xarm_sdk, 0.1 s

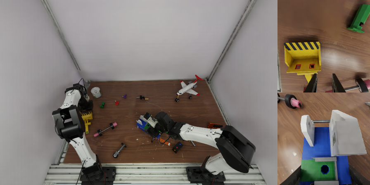R 258 1 78, 40 57 -71, 82 -58 -1, 72. L 373 426 86, 6 -3 -100, 25 -97 5, 27. Camera -110 37 879, 64 3 -77, 1 -100 -4
right.set_servo_cartesian([257.7, 1.4, 78.0, -179.5, -44.5, 54.4])
right.set_gripper_position(666)
left.set_servo_cartesian([372.6, 425.7, 86.0, 177.3, -2.6, 14.7])
left.set_gripper_position(246)

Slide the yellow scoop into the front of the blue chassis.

right.set_servo_cartesian([257.8, 1.5, 78.2, -179.5, -44.5, 54.5])
right.set_gripper_position(562)
left.set_servo_cartesian([366.5, 431.1, 79.3, 179.9, -0.8, 15.6])
left.set_gripper_position(242)
